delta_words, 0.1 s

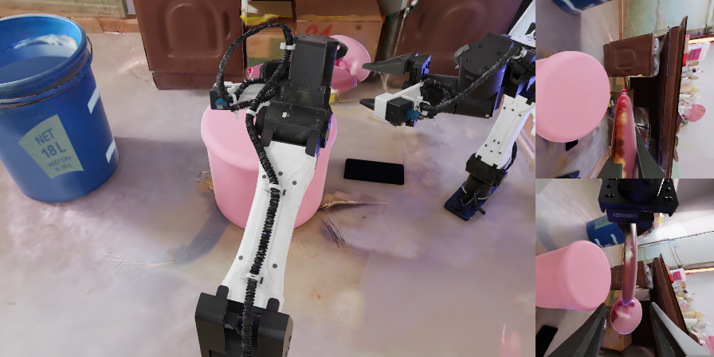R 171 423 614, -88 16 45, -4 -96 28, 58. L 2 419 619, -29 31 90, 0 -94 33, 10. Camera 865, 0 73 68, 100 0 0

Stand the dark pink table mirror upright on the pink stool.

R left 24 down 2 away 15 tipnear 1 tipleft 1 L close 10
